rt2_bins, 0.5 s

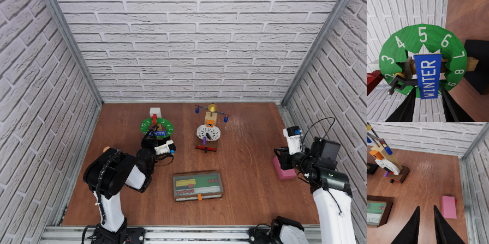R 270 -322 240, 76 16 -63, 20 -98 0, 26. L 414 204 134, 100 1 -5, -5 1 -100, 46. Camera -108 50 896, 62 0 -79, 0 -100 0

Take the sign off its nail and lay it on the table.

0 128 128 128 128 128 128 185 128 128 128 128 128 128 177
